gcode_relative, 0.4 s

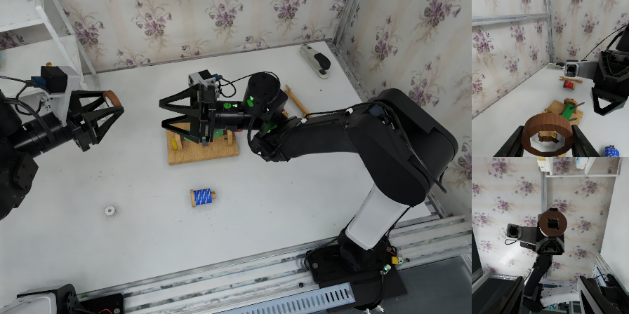R 286 38 267, 13 98 13, 1 13 -99, 57. L 324 143 278, 52 -84 -13, -85 -52 -6, 47. Camera -115 -8 712, 52 -12 -84, -21 -98 0

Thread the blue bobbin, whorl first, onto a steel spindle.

T1 G91 G1 X-16.4 Y-21.6 Z-10.8 A-7.3 B-4.4 C5.5 S56.7
T2 G91 G1 X8.0 Y15.0 Z-0.4 A-0.1 B0.0 C2.7 S1.6
